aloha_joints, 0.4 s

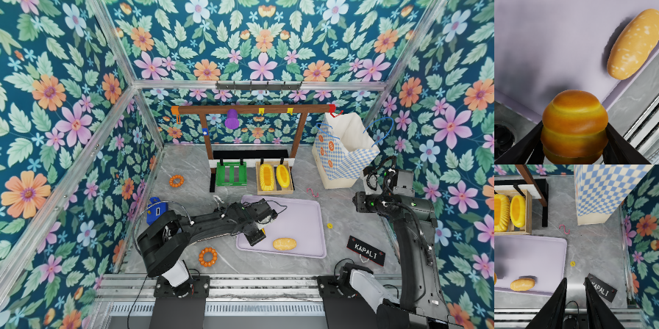R joints -13 56 69 -69 -9 -10, 232 -334 256, 56 1 -83, 0 -100 -1, 28. L joints -57 90 57 -39 2 3, 180 32 67, 14 -23 -96, -87 -49 0, 61. Camera -127 72 901, 63 -1 -78, 0 -100 1
[-0.988, 1.580, 1.003, -0.685, 0.033, 0.049, 0.65, -0.232, 0.969, 1.209, -1.207, -0.152, -0.173, 0.30]

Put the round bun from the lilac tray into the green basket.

[-0.781, 1.581, 1.272, -0.952, 0.012, -0.041, 0.63, -0.232, 0.969, 1.209, -1.207, -0.152, -0.173, 0.30]
